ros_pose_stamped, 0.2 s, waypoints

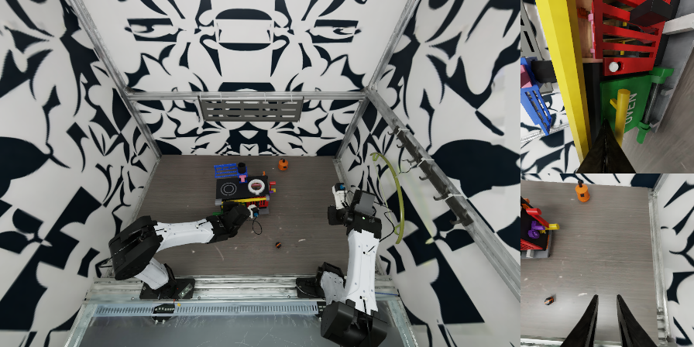R 238 -349 207, 62 4 -79, 7 -100 0, 25. L 318 66 132, 89 7 -46, -46 -1 -89, 0. Camera -129 -46 891, 63 -2 -77, -1 -100 1
right_pose: {position: {x: 0.2376, y: -0.3493, z: 0.2075}, orientation: {x: -0.944, y: -0.035, z: -0.327, w: 0.010}}
right_gripper: {position: 0.0247}
left_pose: {position: {x: 0.3182, y: 0.0661, z: 0.1325}, orientation: {x: -0.620, y: 0.587, z: -0.350, w: 0.386}}
left_gripper: {position: 0.0000}

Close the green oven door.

right_pose: {position: {x: 0.2377, y: -0.3493, z: 0.2075}, orientation: {x: -0.944, y: -0.036, z: -0.328, w: 0.010}}
right_gripper: {position: 0.0248}
left_pose: {position: {x: 0.3273, y: 0.0670, z: 0.1342}, orientation: {x: -0.618, y: 0.585, z: -0.349, w: 0.392}}
